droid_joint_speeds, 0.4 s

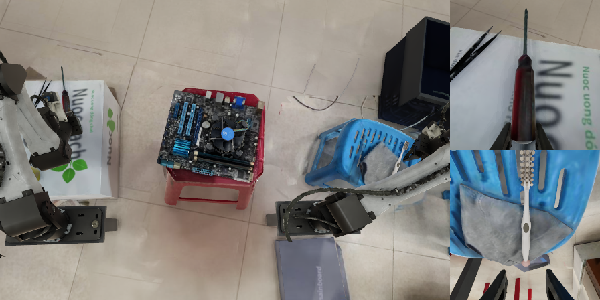R joints -63 148 102 -56 8 -33, 162 -681 357, -22 13 -97, -49 -87 -1, 40. L joints 18 169 43 85 5 4, 350 407 245, 73 15 -66, 20 -98 1, 26. Camera -6 -1 1219, 23 -10 -97, -3 -99 10

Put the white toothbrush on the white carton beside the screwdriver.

[0.00, 0.19, 0.04, 0.14, 0.01, 0.01, 0.57, -0.01, -0.05, -0.02, -0.02, -0.03, -0.02, 0.48]
